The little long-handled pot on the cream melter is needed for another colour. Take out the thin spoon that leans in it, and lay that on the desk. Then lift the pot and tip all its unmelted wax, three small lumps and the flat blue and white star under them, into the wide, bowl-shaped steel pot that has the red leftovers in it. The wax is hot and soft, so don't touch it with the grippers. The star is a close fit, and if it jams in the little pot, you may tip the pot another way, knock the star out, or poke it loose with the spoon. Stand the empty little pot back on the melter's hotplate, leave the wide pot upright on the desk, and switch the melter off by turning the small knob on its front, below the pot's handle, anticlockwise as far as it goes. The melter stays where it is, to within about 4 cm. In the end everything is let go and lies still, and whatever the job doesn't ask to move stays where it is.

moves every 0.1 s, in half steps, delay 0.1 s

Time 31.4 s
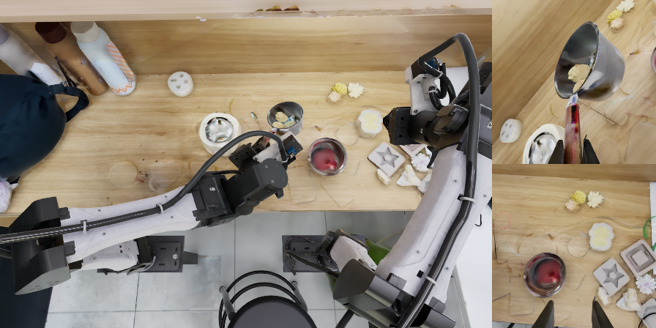C570 R577634322496582558600499508029 L514655319535546582565552444013

L581508470485548472490
L583510465485550472490
L583516460483550472490
L581526455480552474490
L575530453477552478490
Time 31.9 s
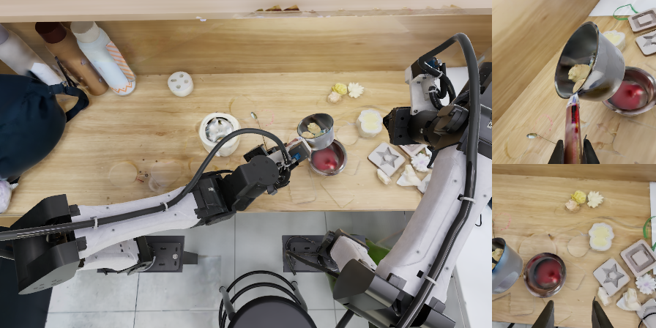C570 R577634322496582558600499508029 L527657314563541566556535425013

L568524452478550479490
L557514457481542482490
L550508460484536483490
L543506465484530485490
L539506469484528485490
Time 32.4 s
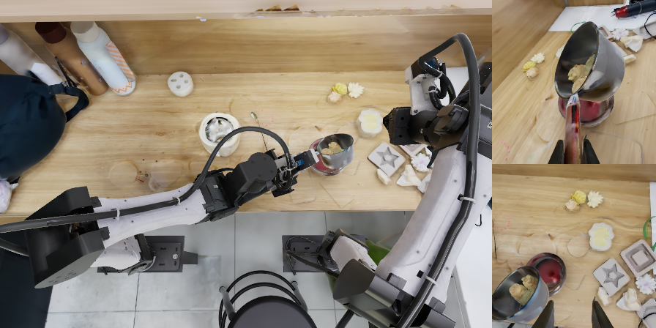C570 R577634322496582558600499508029 L535661309579540546540523411013

L534504474485524487490
L529502476486520489490
L529502476489520490490
L528500479488518488490
L529504481488518488490
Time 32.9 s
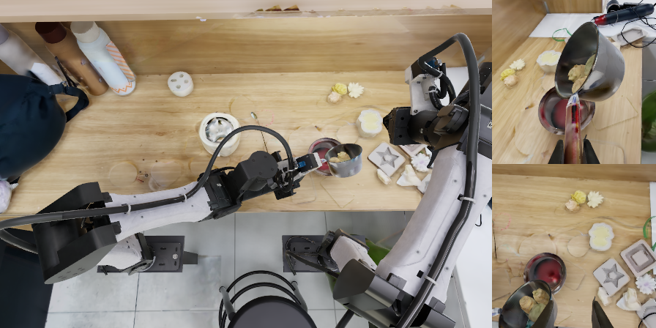C570 R577634322496582558600499508029 L539662306585538536532517407013

L523504483490516492490
L518500485490512493490
L516496486493510494490
L515494489495508494490
L514494492495508494490
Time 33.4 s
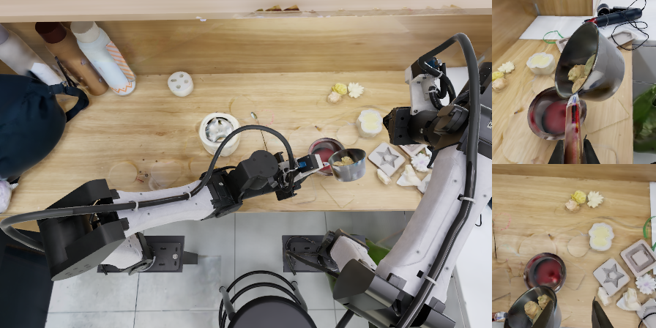C570 R577634322496582558600499508029 L540664305587538532529514405013

L514494492495506494490
L510494493496506495490
L509492496
L508490499
L505490502
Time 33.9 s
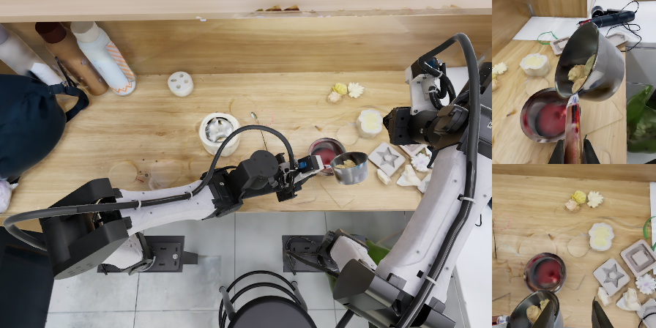C570 R577634322496582558600499508029 L541664304588537528526511404013

L503490503
L503490503
L503490503
L503492503
L503492503
L503492503
